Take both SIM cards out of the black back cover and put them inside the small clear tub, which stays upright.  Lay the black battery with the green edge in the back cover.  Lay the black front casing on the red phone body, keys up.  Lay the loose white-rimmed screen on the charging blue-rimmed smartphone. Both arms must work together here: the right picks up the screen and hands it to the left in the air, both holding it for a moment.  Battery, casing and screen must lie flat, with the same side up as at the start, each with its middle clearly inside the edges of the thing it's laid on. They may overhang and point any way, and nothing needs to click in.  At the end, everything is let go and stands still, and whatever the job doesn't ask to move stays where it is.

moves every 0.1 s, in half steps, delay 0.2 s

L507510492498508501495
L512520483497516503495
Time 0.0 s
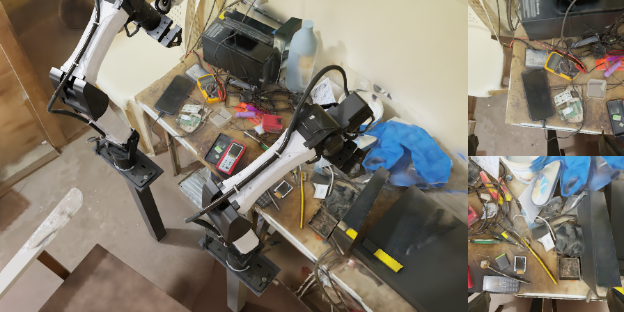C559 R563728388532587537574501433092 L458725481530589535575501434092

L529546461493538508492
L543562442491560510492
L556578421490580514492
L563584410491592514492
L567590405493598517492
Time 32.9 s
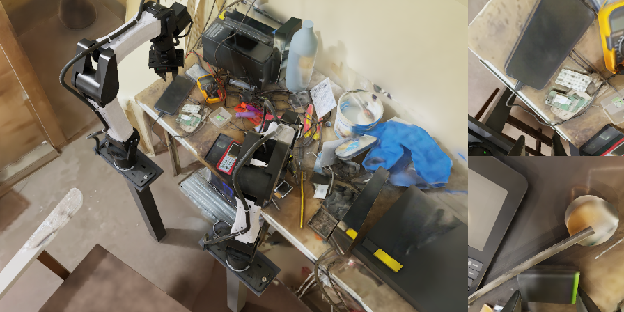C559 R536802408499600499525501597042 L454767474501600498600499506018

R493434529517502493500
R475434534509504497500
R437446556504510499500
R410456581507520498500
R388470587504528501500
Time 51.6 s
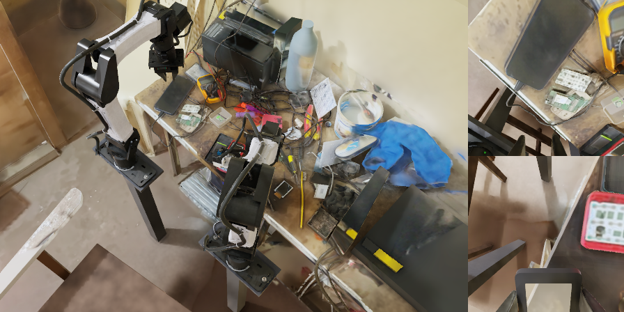C559 R508795400460591510534505594047 L454767474501600498600499506018

R495476490518496518500
R492478498517496514500
R493480504515496511500
R491482508514498510500
R491482510512500508500
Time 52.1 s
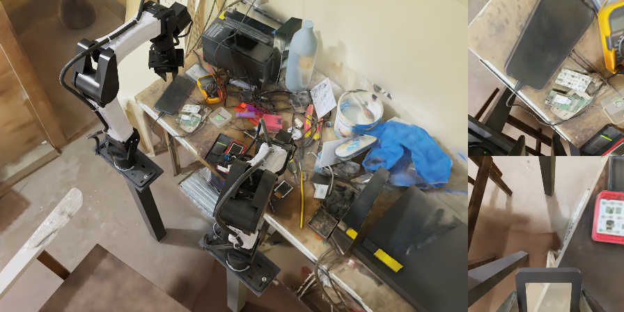C559 R508794396453588512533505594047 L454767474501600498600499506018

R491482510512500508500
R491482510510500507500
R493484508510500507500
R496490507507500504500
R498494506
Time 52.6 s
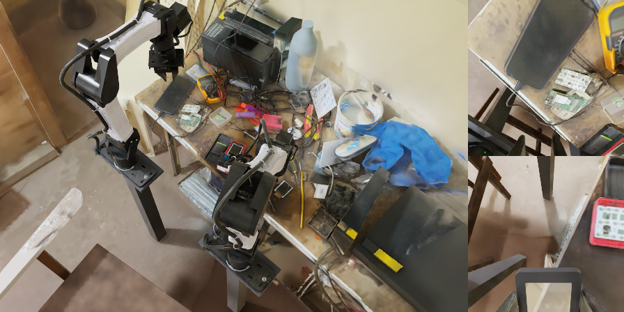C559 R507792397451586515532502595047 L454767474501600498600499506018

hold
hold
hold
hold
R499498502496508493500
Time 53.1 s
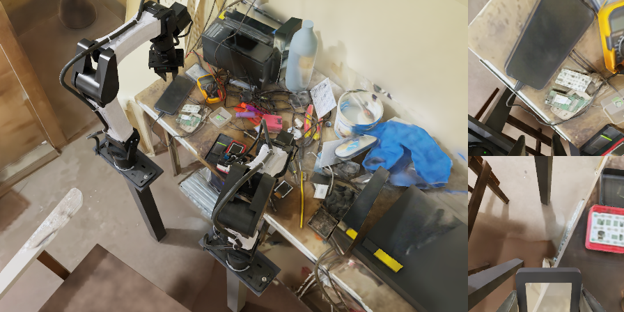C559 R507791397450585516532501595047 L454767474501600498600499506018

R496496505494516486500
R490496514482542469500
R485498521472564456500
R495502544460600459500
R512506569459630462500
R526502600465648470500
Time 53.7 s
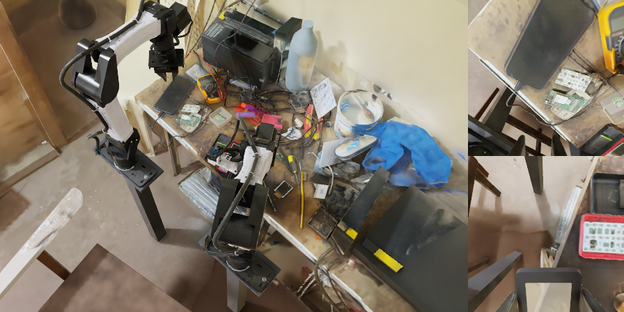C559 R502790399467593516548502588047 L454767474501600498600499506018

R529500609470654474500
R531504612480656483500
R527508611490654486500
R524510599495646490500
R519510594499636491500
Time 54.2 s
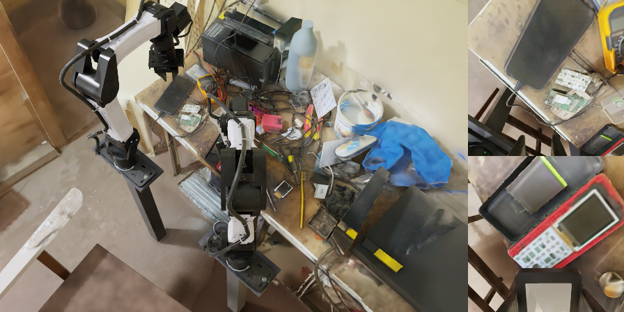C559 R504792417492599511598505520047 L454767474501600498600499506018

R517506574500606492500
R514502557502582492500
R510500536503550490500
R507498525503530490500
R505498518503516490500
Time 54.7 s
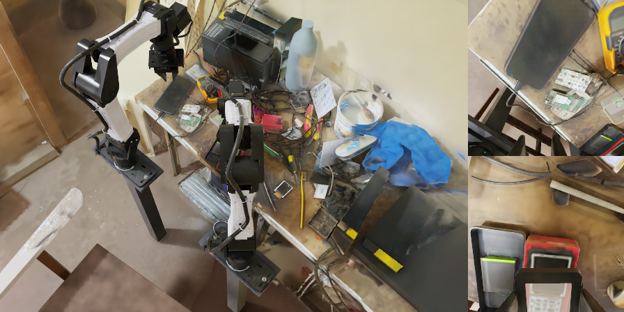C559 R505793429500599511591504459047 L454767474501600498600499506018

R505498516501508490500
R505498516501506490500
R505498518503504490500
R504500514502502492500
R505500510
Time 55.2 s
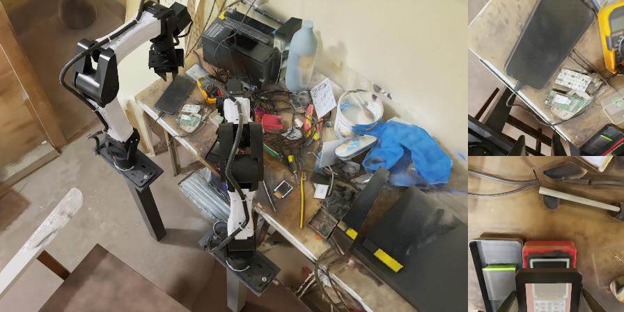C559 R505793429503599511588502453047 L454767474501600498600499506018

R504500507
R501500504
hold
hold
hold
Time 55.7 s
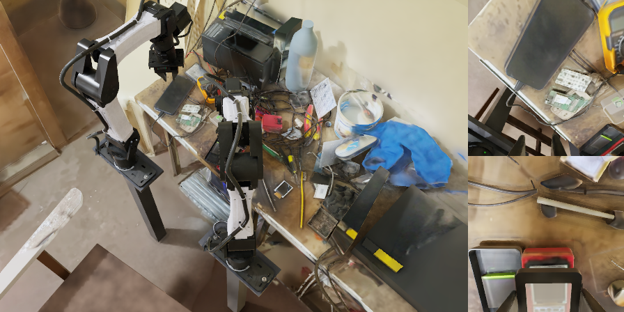C559 R506793430506599511588500453047 L454767474501600498600499506018

R499510502
R499520504501502502500
R501528498
R499532489
R500528481494500500500
R501524475491500501500
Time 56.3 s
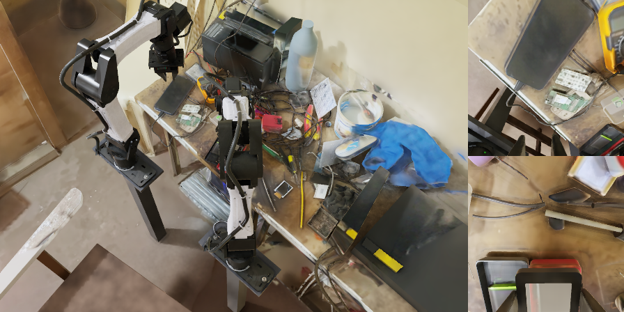C559 R506795434506599515588502453047 L454767474501600498600499506018

R502522473491500501500
R501520475491500501500
R499520475491500501500
R501520475491500501500
R500516479494500500500
R500508487
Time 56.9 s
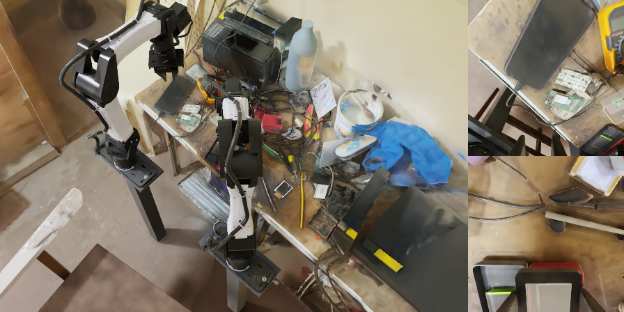C559 R506797432506599513588501453047 L454767474501600498600499506018

R499502496
hold
hold
R500498500501500502514
R500498500501500502508
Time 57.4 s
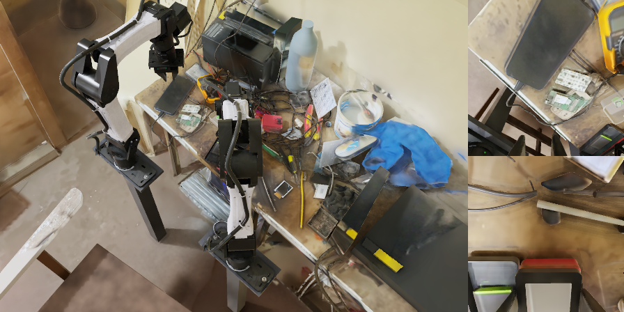C559 R506798431506599512588500453047 L454767474501600498600499506018

hold
hold
R501486504504500499500
R500474508508500500500
R501458511515500500500
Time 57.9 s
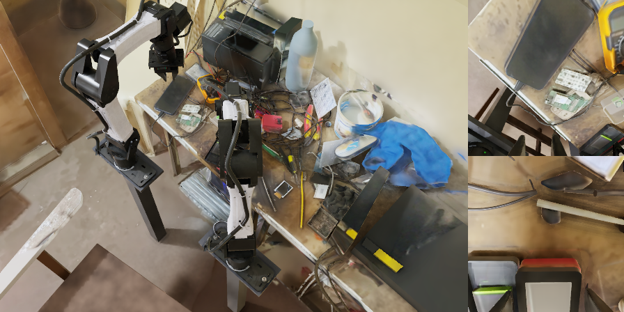C559 R506798431506599512588500453055 L454767474501600498600499506018

R500442515518500501500
R519442493522504496500
R538454470521510492500
R567470433521516487500
R594478412522522482500
R609480397524526476500
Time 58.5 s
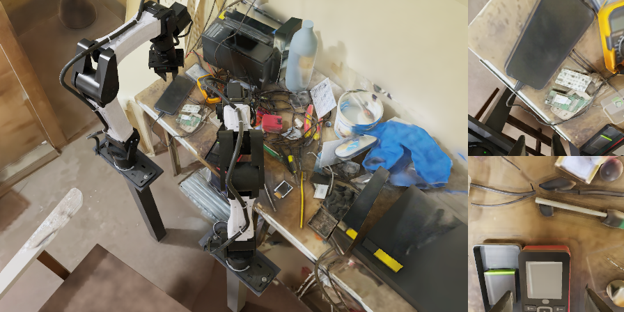C559 R509792427507597523587506450055 L454767474501600498600499506018

R609480397525524472500
R609482397522524469500
R609486395520522469500
R595504410515518471500
R577520425510512474500
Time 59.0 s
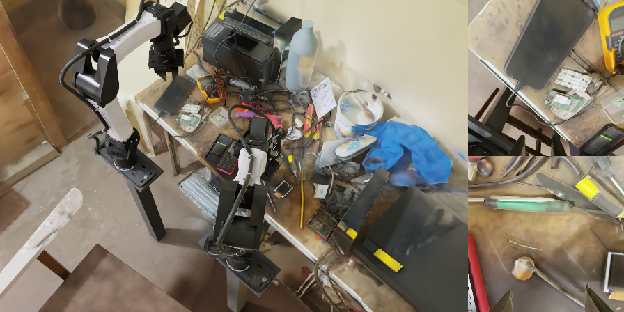C559 R530790405525590537575506434055 L454767474501600498600499506018

R546532453501504484500
R523534473497500489500
R511520493496498493500
R506510494495498494500
R508502494
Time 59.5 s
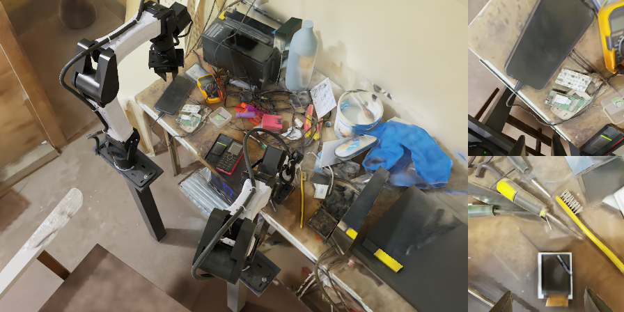C559 R539795396535584540572503430055 L454767474501600498600499506018

R507498496
R507498496
R509498497
R507498496
R505498497
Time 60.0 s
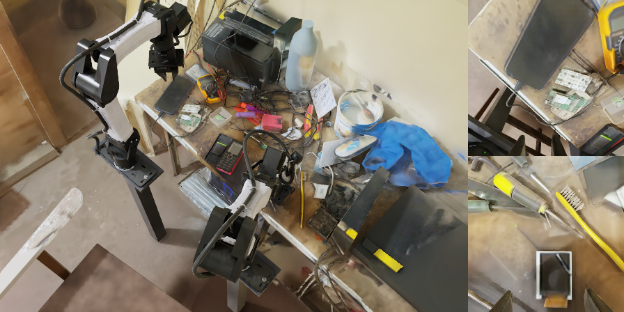C559 R539795396535585540572502431055 L454767474501600498600499506018

R503498497
R502498499
hold
hold
hold
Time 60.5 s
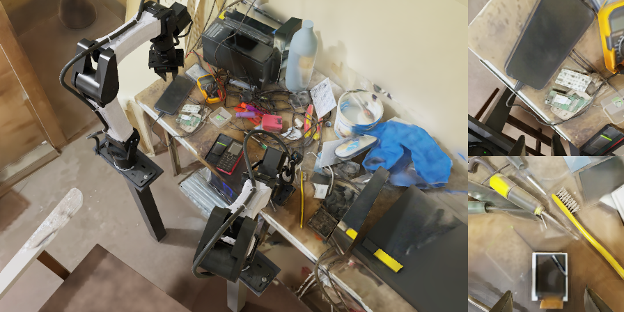C559 R540795395537584539572500431055 L454767474501600498600499506018

R502508501500502500495
R502518501499504502495
R502528499499504502492
R501536496497504503492
R499532496497504503495
R497526495
R499516498
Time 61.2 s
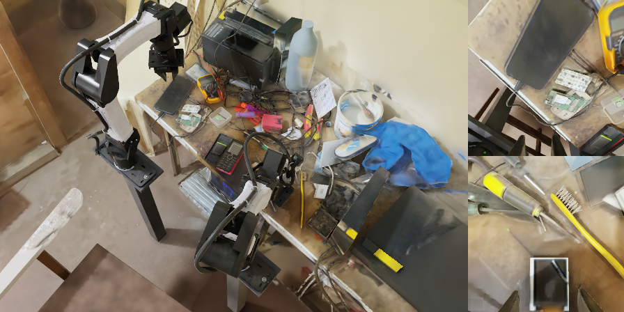C559 R540799396538584539572500430044 L454767474501600498600499506018

R499510498
R498508499
R498506499
R499506498
R498506499
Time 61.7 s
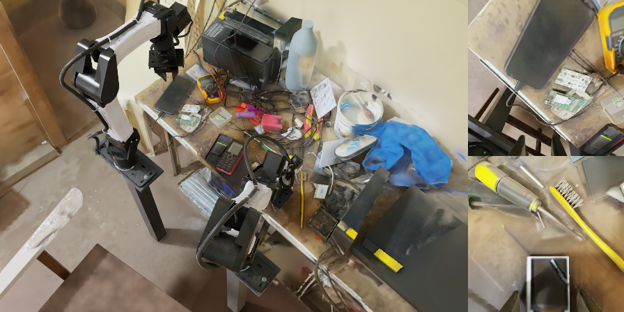C559 R540801396538584539572500430044 L454767474501600498600499506018

R498504499
hold
hold
hold
R500500500500498500495 L501500498500500500530
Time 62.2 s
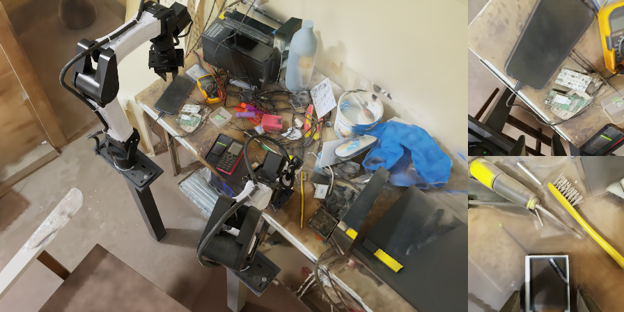C559 R540801395537585538570501429044 L454767474501600498600499506018

R500500500500498500495 L501500498500500500530
R500500500500498500492 L500500500500500500515
R500500500500498500492 L500500500
R500498500500498500492 L503500497498500499500
R500498500500498500492 L506502495
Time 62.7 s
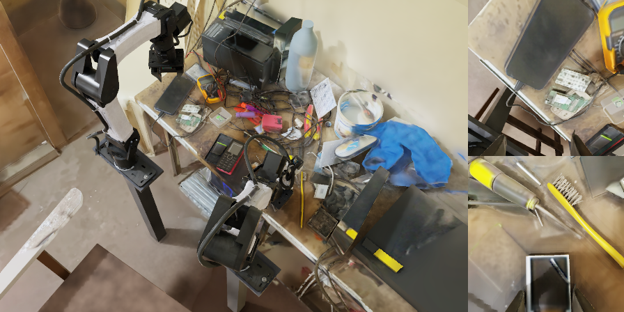C559 R540801395537585538570501429035 L454767474501600498600499506048

R502486507507498498495 L511504491492498500500
R503474511512500495495 L516506488490496499500
R505460518519500491506 L526510485484494499500
R506452521522498490500 L536512484482492497500
R495436524517494493500 L549514477478490495500
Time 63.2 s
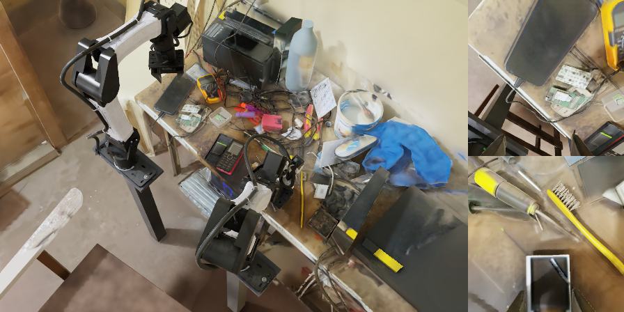C559 R541798396539582542570502429035 L455768472501600494600499508048

R481420528510488495500 L554514473474488496500
R443426564508466494500 L562516469468486494500
R413428607518446489500 L567518466466484494500
R388450614516436490500 L570518463465482491500
R381464610512434489500 L571516459463482491500
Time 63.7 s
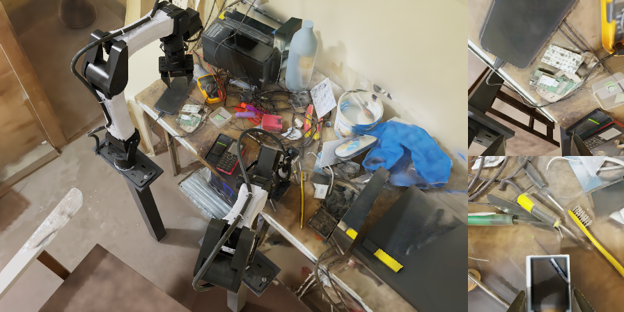C559 R533789404534577554581505441035 L463771467503597477599500513048

R378466611511432491500 L569514460465482491500
R373462614513430491500 L566514462465484491500
R369462613514428494500 L561512466469484491500
R361464612514424496500 L554510468473486492500
R366466603513426498500 L546506474477488493500
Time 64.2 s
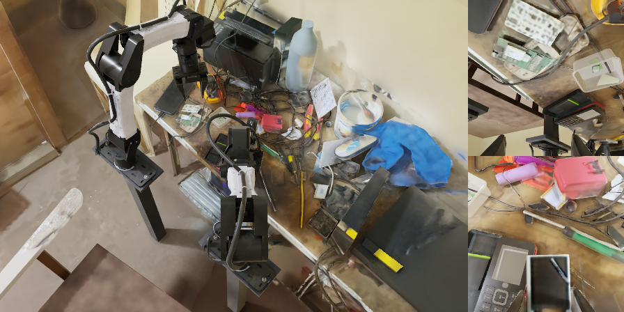C559 R510786426511572568598502483035 L474775460511590457597499523048

R370468598513428500500 L539506481481492494500
R396470575513442500500 L533506487487494496500
R416472556510454501500 L529506488489496496500
R444472533508470502500 L523504492492496498500
R459472523508480502500 L518504495
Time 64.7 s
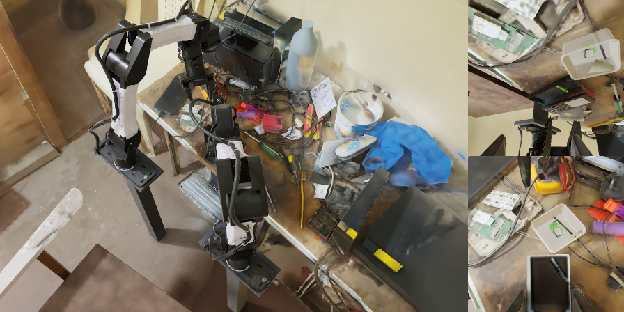C559 R491785442485569570598500520035 L479776456516584449596499528048

R469474518508488502500 L515504498
R474476515508490502500 L515504498
R476476516507492504500 L515504500
R478478516505492504500 L513504500
R481480513505494504500 L511504499
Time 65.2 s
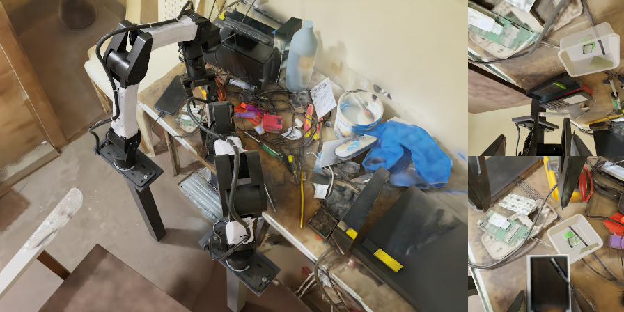C559 R489784444481569570597500526035 L480776455517583447596499529048

R487488509 L507502498
R493498502 L504500499
hold
hold
hold
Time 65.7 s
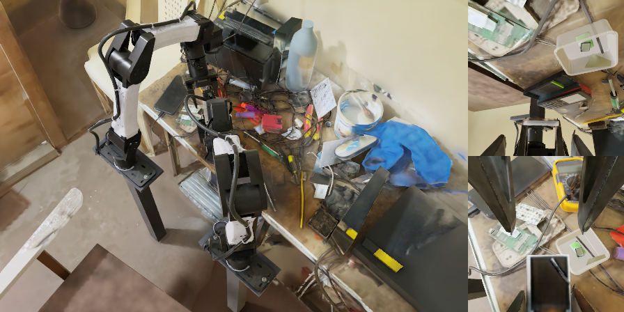C559 R486782445478567571596501529035 L481776455517583447596499529048

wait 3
L502506492
L505510483500498500500
L504516472
L500522460497496503500
L495520463497496503500
L491514468497496503500
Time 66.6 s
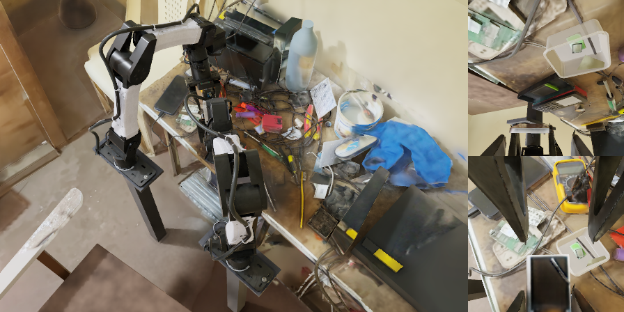C559 R486782446478567571596501529035 L484779453518583448596498529048

R502496501 L491502476
R501492502 L491498476
R501490502 L491496476
R501492502 L491496476
R501492502 L491498476
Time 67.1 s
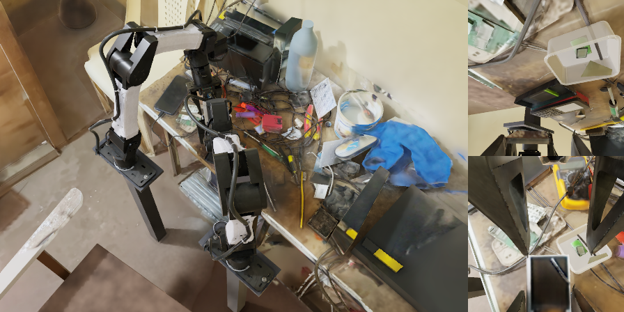C559 R486783445478568570596501529035 L484781452518584448595498531048

R501492502 L490498478
R501492502 L491498481
R501492502 L493500483
R501492502 L495500488
R503492503 L497502491
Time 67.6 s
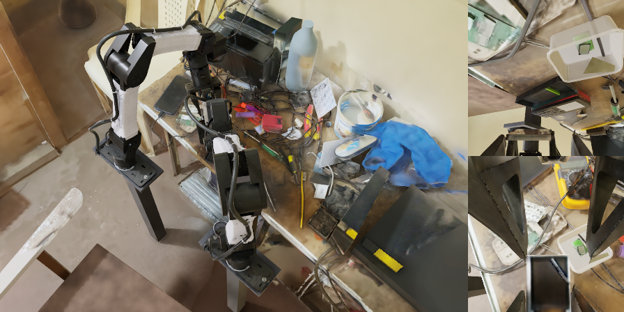C559 R486783445477568570595502530035 L484781451519584449595497531048

R503492503 L499500491
R503492503 L498500493
R503492503 L498500493
R503492503 L498500493
R503492503 L500500494
R503490503 L499500496
R503490505 L499500496
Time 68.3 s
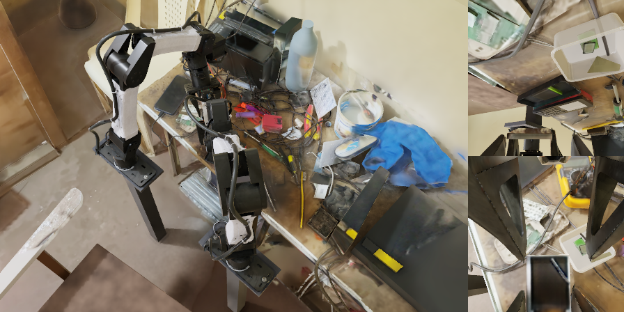C559 R486784444477568570595502530035 L484781450519584448595498531048

R503492503 L499500496
R503492503 L499500496
R501492502 L499500496
R501492504
R501494504
R501494504 L499502498
R499494504 L499502498
R501494504 L499500498
R501494504 L499502498
R501494504 L499502498
R501494504 L499502498
R501494504 L499502498
R499494504 L498496501498500501510
R499494504 L495490503498500501510
R501494504 L495490503498500499505
R505496506 L493494502
R505522489489500496500 L498502512
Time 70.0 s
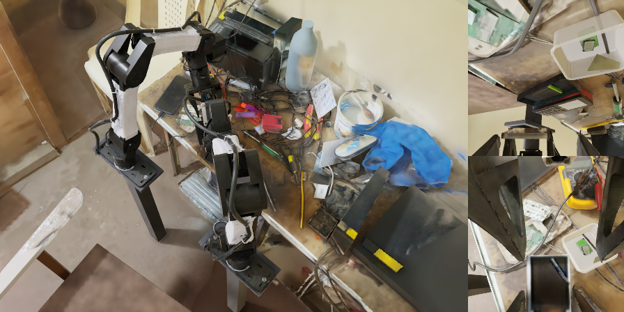C559 R485779447476563574596501530035 L483780449517582446595500531058

R505556478478498495500 L499506516507500498500
R502554480480498496500 L501506517509500497500
R500542487486498498500 L504508520511500497500
R499530489490498497500 L504504522511500497500
R499520491494498498500 L503500526511500497500
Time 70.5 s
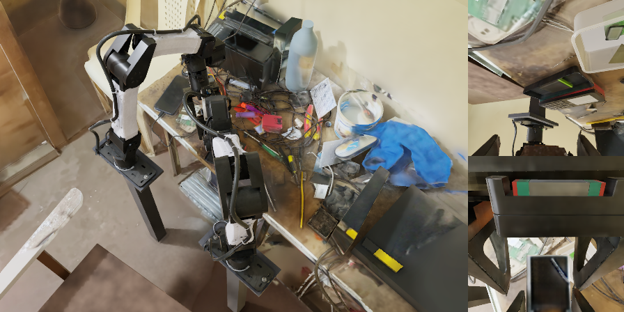C559 R485779447478565573596501528035 L482781446517580443595502531058

R500514492 L502500528511500497500
R500510494 L504500528512500495500
R500510494 L504500528512500495500
R500510494 L502500528511500497500
R500510494 L501498525511500497500
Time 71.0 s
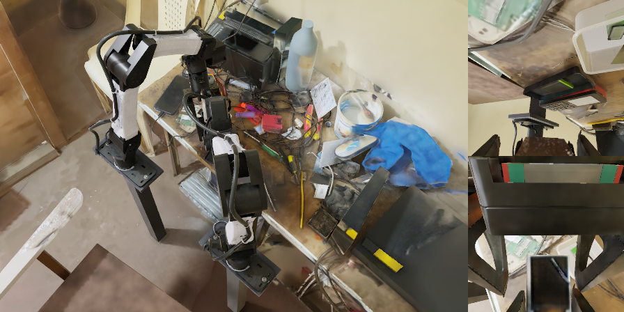C559 R485781446478566572596501528035 L483781446517581443595501530058

R499506496 L501498523511500499500
R499504498 L500496519509500499500
L501494517507500498500
L502494513
L503496509
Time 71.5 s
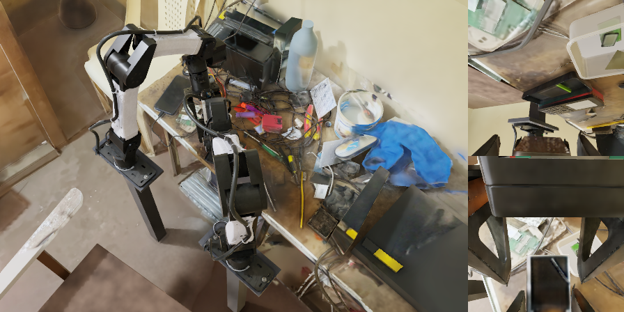C559 R486782445478567571596501528035 L482782447516582446595501530058

L503496503
hold
hold
hold
hold
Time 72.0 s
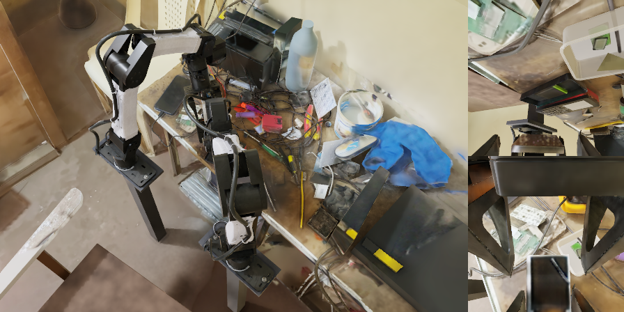C559 R486782445478567571596501528035 L483781449517583447595499530058

hold
L500500500498500499495
L500500500498500499495
L500502500500500500492
L501502498500500500492
L499502498498500499492
L499502498498500499492
L499502498498500499492
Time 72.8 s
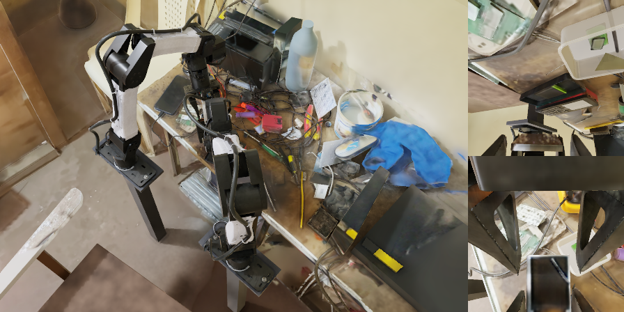C559 R486782445478567571596501528035 L483781449518583447595499530045

L499502498498498499492
L499502498498498499492
L499502498498498501492
L499502498498498501492
L499502498498500501495
